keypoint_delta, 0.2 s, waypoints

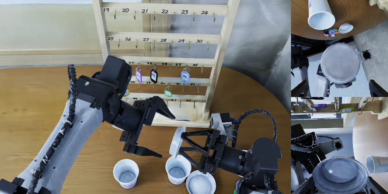R 83 762 323, -93 1 36, 0 100 -3, 80. L 31 724 329, 77 62 -13, 35 -24 91, 93. Camera 947, -1 86 51, 100 2 0

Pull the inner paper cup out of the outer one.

R500500500500505500500495500 L519518500501500504498501495
